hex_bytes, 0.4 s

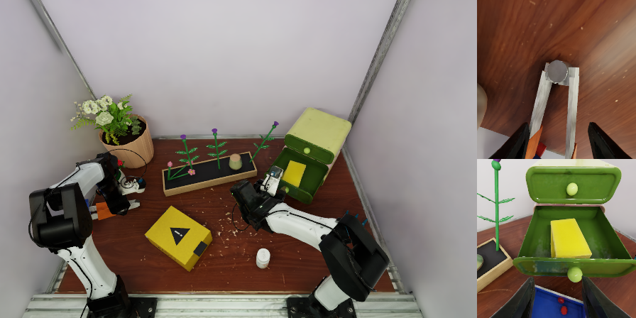R 120 717 468, 50 38 78, 84 -1 -54, 50. L -473 829 455, -10 100 -2, 59 4 -81, 64. Camera 877, -1 77 64, 100 2 0

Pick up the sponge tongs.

9C678D71E85547771B2298027FF7F78108087F0488
